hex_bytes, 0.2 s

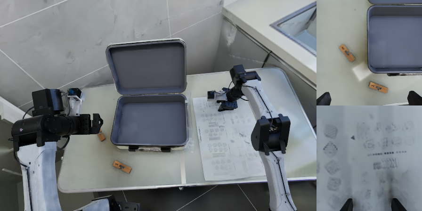R 194 857 483, -43 90 4, 4 -3 100, 48. L -338 565 288, 3 88 48, 100 -1 -6, 95. Camera 874, -12 85 51, 99 14 0

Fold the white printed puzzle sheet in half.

7FB7FF8007F67F780D7DF800800800800800800000
